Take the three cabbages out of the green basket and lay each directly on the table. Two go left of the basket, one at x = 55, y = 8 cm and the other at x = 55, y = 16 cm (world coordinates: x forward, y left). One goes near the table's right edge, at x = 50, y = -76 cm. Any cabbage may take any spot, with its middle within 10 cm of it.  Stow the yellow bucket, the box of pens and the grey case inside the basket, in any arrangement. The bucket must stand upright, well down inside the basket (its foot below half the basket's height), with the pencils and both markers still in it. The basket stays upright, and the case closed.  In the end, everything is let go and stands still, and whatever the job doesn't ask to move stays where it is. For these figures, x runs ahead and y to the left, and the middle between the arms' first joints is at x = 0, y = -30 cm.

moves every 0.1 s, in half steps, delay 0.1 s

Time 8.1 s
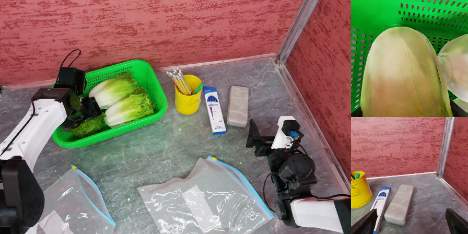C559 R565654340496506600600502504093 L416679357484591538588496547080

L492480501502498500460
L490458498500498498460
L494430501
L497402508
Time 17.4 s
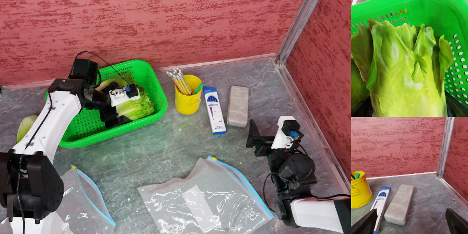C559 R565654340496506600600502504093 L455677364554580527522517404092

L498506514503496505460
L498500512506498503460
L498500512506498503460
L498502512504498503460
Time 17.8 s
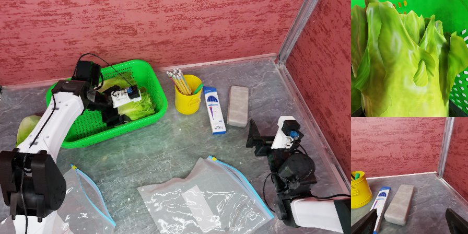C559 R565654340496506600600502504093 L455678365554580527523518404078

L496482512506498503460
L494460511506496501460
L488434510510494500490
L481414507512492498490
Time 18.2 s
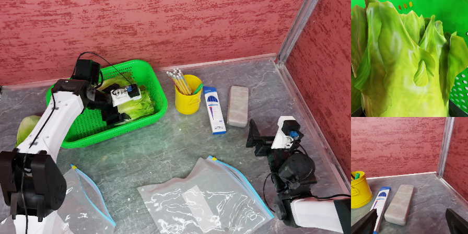C559 R565654340496506600600502504093 L454676366552580530523520405078

L465392502512486498490
L454360499514482498490
L418336493516472499490
L390326490514464498490
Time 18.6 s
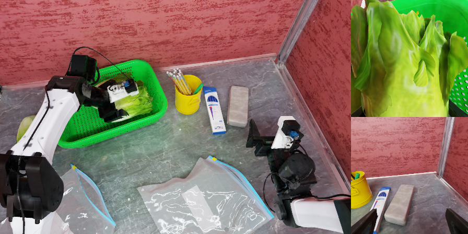C559 R565654340496506600600502504093 L452669366551579533528521406078

L359340483512458500490
L342366474506454499490
L333392469504454501490
L333406465502454500490
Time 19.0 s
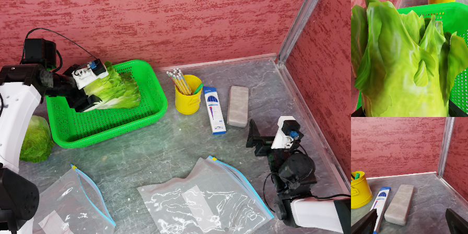C559 R565654340496506600600502504093 L426649365542577548550524417078

L334414463506454501490
L336414463508454501490
L334418463512454502490
L334428461510452502490
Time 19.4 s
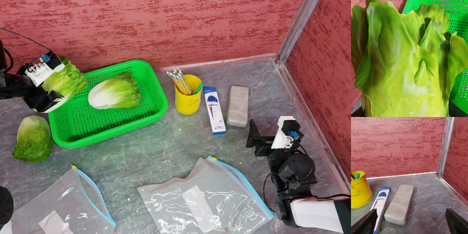C559 R565654340496506600600502504093 L399643361529578556569523432078

L336452463508448501490
L337470466504446501490
L347498469500446500490
L355526472494446497490
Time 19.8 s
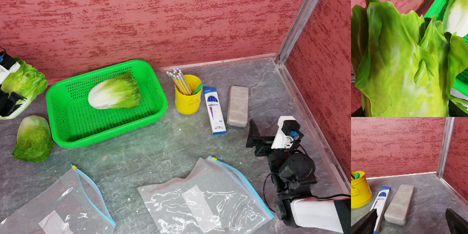C559 R565654340496506600600502504093 L372643355514579560585521453078

L380564479494452497490
L400598482492456497490
L431610487496468497490
L448592494504476503490
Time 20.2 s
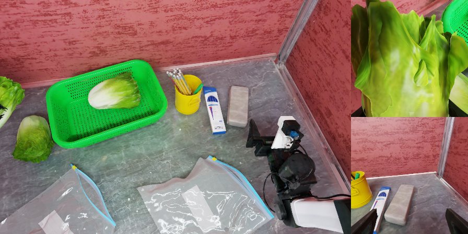C559 R565654340496506600600502504093 L358656350505583556594515470078

L459564505513484508490
L462542510516488511490
L465520515518490513490
L467508517516492513490
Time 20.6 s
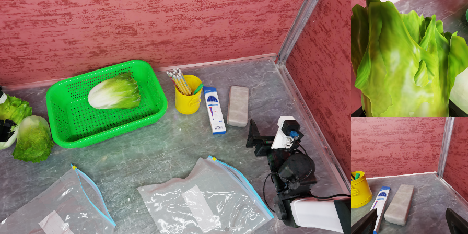C559 R565654340496506600600502504093 L356675348503585553596512476078

L471506514515494510490
L476508510513496508490
L479506505509496508490
L481500503507496505490
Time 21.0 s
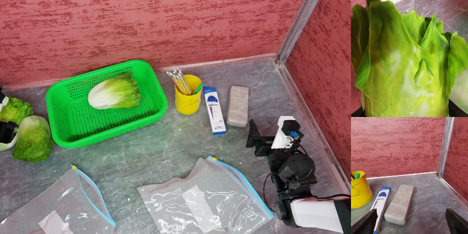C559 R565654340496506600600502504093 L354679349499582557596516478078

L481490503505496505516
L482490501505496505516
L484492499504496503515
L486494498
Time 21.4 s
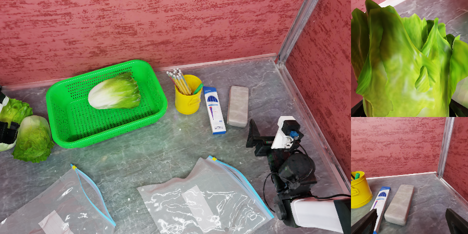C559 R565654340496506600600502504093 L353678350498581558596518479092

L488496496
L493498495
L497498495
L498498498
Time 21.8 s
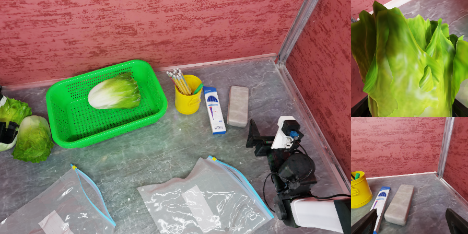C559 R565654340496506600600502504093 L352678350497581559596518480092

L498498498
L498496498
L500496498
L500496500
L500494500
L500494500
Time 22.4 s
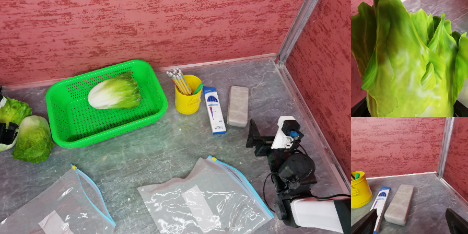C559 R565654340496506600600502504093 L352679349497581558596518480092

L500494500
L500494500
L500494500
L500494500
L500494500
L503476492
L505456483
L512432476
L519416473500502502500
L534404479500506502500
L547402485496508501500
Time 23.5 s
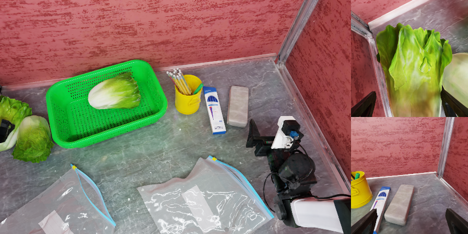C559 R565654340496506600600502504093 L353668346495580560596520482092

L579402503495516507500
L604396519494524513500
L647418532492534523500
L666440537493540531500
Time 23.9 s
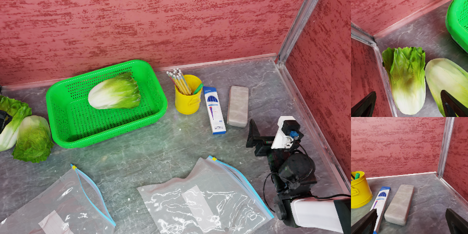C559 R565654340496506600600502504093 L363652347495580560594524475092

L669476535492542537500
L661504534493540541500
L650530536493538541500
L645540544497536544500
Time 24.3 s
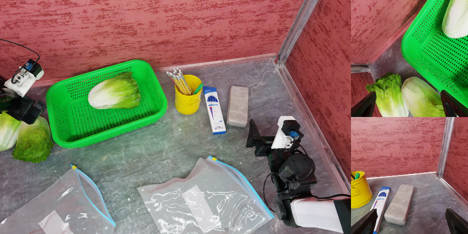C559 R565654340496506600600502504093 L396647354496580559578540451092

L641542553503534543500
L640552559505534543500
L632570560505530543500
L622586560501526545500
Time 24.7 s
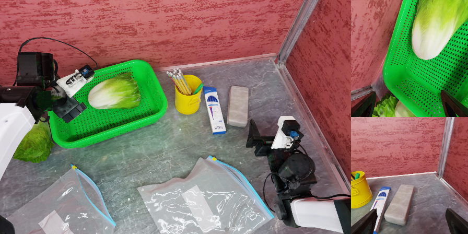C559 R565654340496506600600502504093 L421650361493577564557556439092

L591584549500518536500
L568568541501514529500
L535532534503506517500
L509510530506502511500
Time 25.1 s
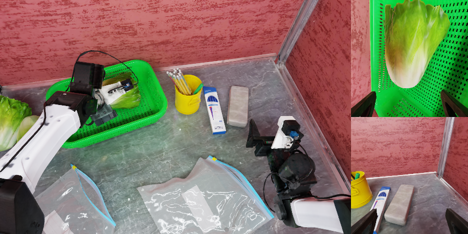C559 R565654340496506600600502504093 L435661365489577563542561433092

L502504525505500507500
L503510519
L506514515
L506514515
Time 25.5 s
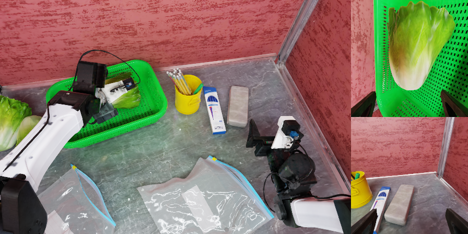C559 R565654340496506600600502504093 L435660366487575565540564434092

L506516511
L505516505
L504510503
hold
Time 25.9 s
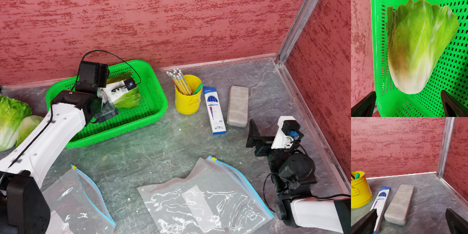C559 R565654340496506600600502504093 L435662368486575564540564434092

L502496502
hold
hold
hold
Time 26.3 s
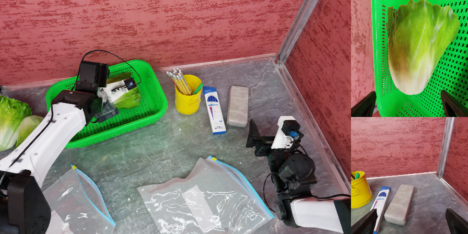C559 R565654340496506600600502504093 L435661368486575565540564434092

hold
L494526513500504502500
L487550528499508506500
L485570542498516510500
L484576548496522512500
L484560548499520508500
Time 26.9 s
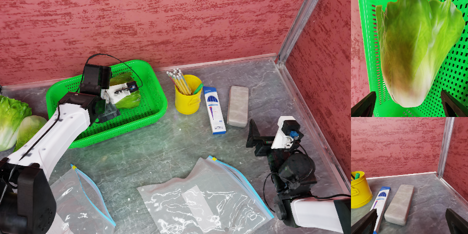C559 R565654340496506600600502504093 L435669372486575565534565432092

L490538549501516504500
L499524542504512501500
L504524535502508500500
L503522519500506498500
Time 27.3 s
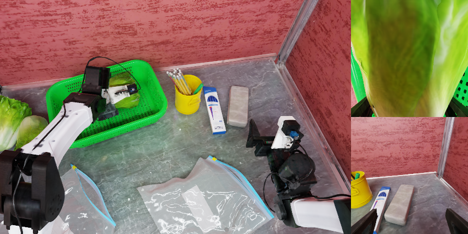C559 R565654340496506600600502504093 L433677380487574566527567430092

L501516508
L500510500
L500504500
L498506500
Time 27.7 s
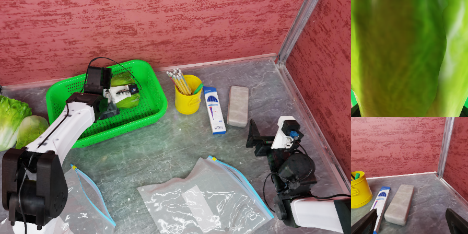C559 R565654340496506600600502504093 L433678381487574566526567430092

L498506500
L498506500
L498506498
L500504498
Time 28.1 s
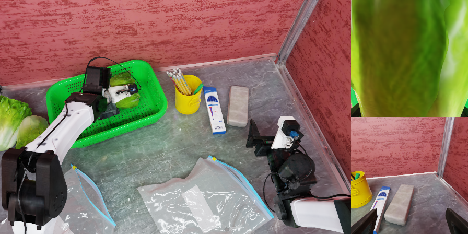C559 R565654340496506600600502504093 L433678381489574566527566430092

L500504498
L500504498
L500504498
L498504498
L498504498498500502460
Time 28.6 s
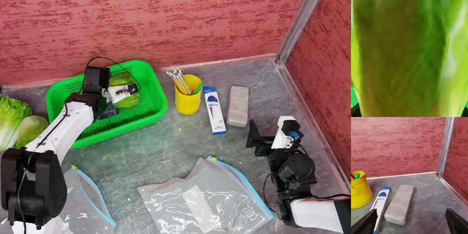C559 R565654340496506600600502504093 L433678381489574566527566430092

L500504498498500502460
L501506496498500502460
L501504496498500500460
L501504496498500500460
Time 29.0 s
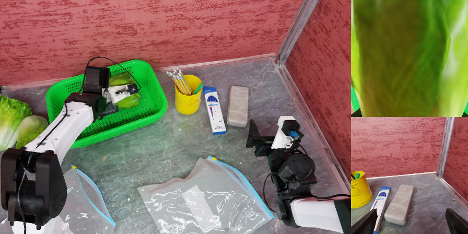C559 R565654340496506600600502504093 L433678382489574566526566430077

L501504496498500502460
R500478498484492497500 L502484490
R501456496468486495500 L505464485500502500490
R493418493446472495500 L514438476504506499490
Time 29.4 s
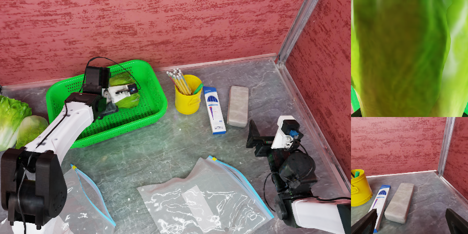C559 R565650340495508600600502505093 L433678382489574566526566430077

R482420487420460493500 L520412467507510497490
R462470482388446492500 L535380461515518494490
R446498473365434494500 L548348465528522490490
R428496466356426499500 L574318467543534485490
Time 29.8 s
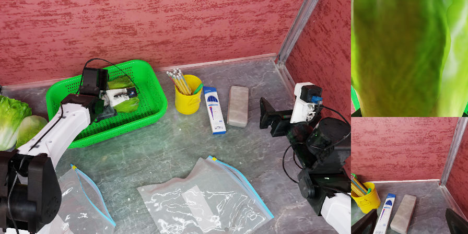C559 R565630344485521597599500516093 L434676375492577564524564427077

R413486462353418507500 L596300469556542481490
R395492459352416511500 L621306465565552476490
R380502454352416514500 L638318460569560475490
R379510448372426514500 L656346452569566475490
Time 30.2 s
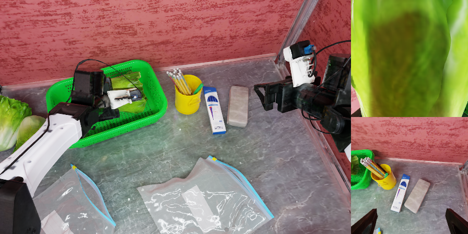C559 R557623351465559573592509537093 L446658366510566574516573433077

R379514444393436513500 L665362446569570475490
R402522429417452511500 L673376443571570473490
R436528417440470508500 L678382442572572471490
R478526411459486505500 L682390450572570469490
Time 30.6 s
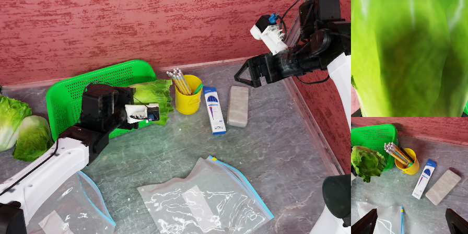C559 R543623354449579534580529553093 L469653356541548577504584446077

R491504442477494504500 L685398459572568469490
R492496462487494506500 L686424477568564468490
R493492470491496505500 L684460487561560471490
R493490479495496505500 L670452513559554471490
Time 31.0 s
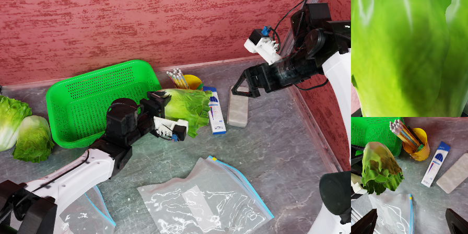C559 R541626346447582521578536551093 L497650351570524567500594466077

R496490489 L655420531564548470490
R497488495 L620392534559536471490
R498490500 L589388525551528474490
R500492500 L550408506533516481490
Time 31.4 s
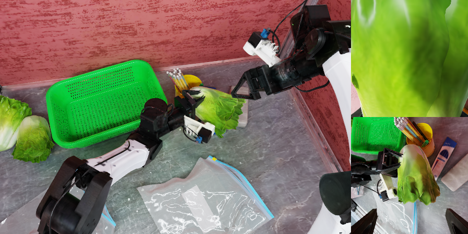C559 R540626344445582519576539552093 L522651358586502551505599487077

R502494500 L525430496522510487490
R502498502 L512450488515506492490
R502500502 L510454489513504492490
L509454491513504492490
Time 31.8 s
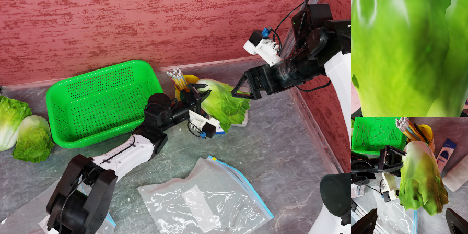C559 R540625344445581519576539552093 L524648358588498548507599492077

L508454491511502492490
L507458493511502492490
L505466495509502493490
L500472498505500495490
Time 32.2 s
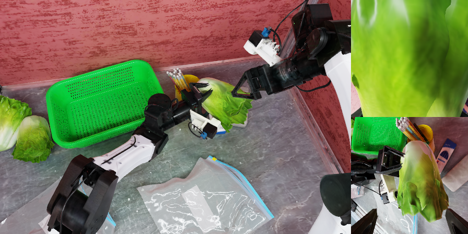C559 R540625344445581519576539552093 L525645357588495547509600495077

L498482500
L498492502
L498494502
L498494502
